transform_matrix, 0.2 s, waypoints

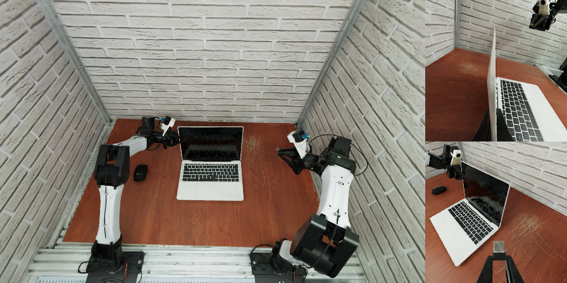R 328 -319 266, 64 64 -43, 70 -71 -1, 13. L 496 86 139, -5 -100 -3, -97 4 26, 5. Camera -122 -45 882, 63 -1 -78, 1 -100 2
right matrix: 0.313 0.704 0.637 0.328 0.297 -0.710 0.639 -0.319 0.902 -0.011 -0.431 0.266; gripper: 0.013
left matrix: 0.253 -0.966 -0.049 0.496 -0.041 0.040 -0.998 0.086 0.966 0.255 -0.029 0.139; gripper: 0.005

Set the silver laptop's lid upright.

right matrix: 0.314 0.705 0.636 0.328 0.295 -0.709 0.640 -0.319 0.902 -0.013 -0.431 0.266; gripper: 0.006
left matrix: 0.161 -0.987 -0.023 0.503 -0.043 0.016 -0.999 0.083 0.986 0.162 -0.040 0.142; gripper: 0.000
